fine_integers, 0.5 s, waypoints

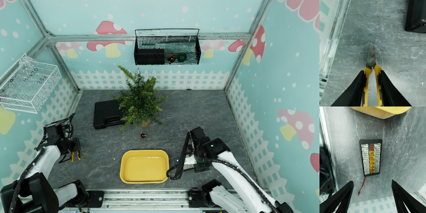R 154 -242 117, 22 4 -97, 96 19 22, 77. L 248 402 64, 45 14 -88, 31 -95 1, 34. Camera -124 -66 873, 63 0 -78, 0 -100 0
15413,-24174,11692,18895,23088,2566,7662,24764,40245,6449,-29437,-4732,-7341,3435

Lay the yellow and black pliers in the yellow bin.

15479,-24157,11712,18864,23103,2569,7850,24524,39147,6992,-29642,-3960,-7535,0
